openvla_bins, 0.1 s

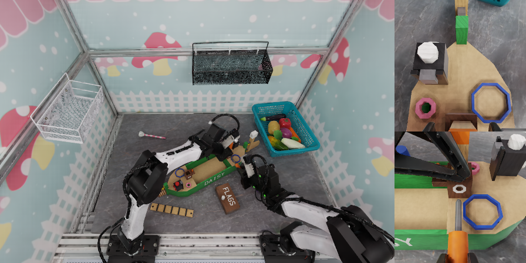R 200 173 870, -43 -31 85, 87 -39 30, 15. L 149 91 904, 62 17 77, 49 68 -55, 41. Camera 886, 0 -63 -78

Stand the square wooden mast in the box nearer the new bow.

128 128 128 128 128 128 0 128 128 128 128 128 128 95
